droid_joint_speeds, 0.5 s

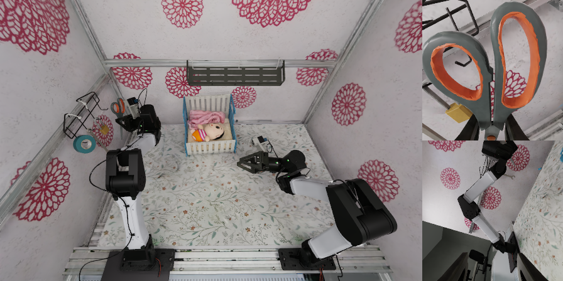R joints 14 96 38 71 -71 85, 297 -62 241, 6 100 8, 32 5 -95, 57. L joints 3 126 93 28 -74 23, 526 486 260, 25 97 -1, 87 -23 -44, 30. Camera -57 52 804, 64 1 -77, 0 -100 -1

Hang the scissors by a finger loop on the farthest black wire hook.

[0.00, 0.00, 0.00, 0.00, 0.00, 0.01, 0.37, 0.03, -0.01, -0.02, 0.01, 0.01, 0.02, 1.00]
